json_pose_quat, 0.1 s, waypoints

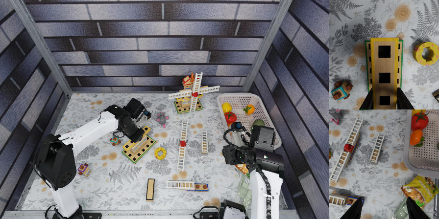R 216 -326 206, 57 10 -82, 16 -99 0, 61. L 340 71 111, 20 -17 -97, -65 -76 -1, 31. Camera -120 -59 874, 64 0 -77, 0 -100 0
{"right": {"position": [0.216, -0.326, 0.206], "rotation": [0.027, -0.951, -0.077, -0.300], "gripper": 0.061}, "left": {"position": [0.340, 0.071, 0.111], "rotation": [0.043, 0.929, -0.345, 0.124], "gripper": 0.031}}

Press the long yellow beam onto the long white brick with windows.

{"right": {"position": [0.216, -0.327, 0.206], "rotation": [0.023, -0.951, -0.075, -0.299], "gripper": 0.060}, "left": {"position": [0.340, 0.069, 0.105], "rotation": [0.043, 0.930, -0.344, 0.124], "gripper": 0.000}}
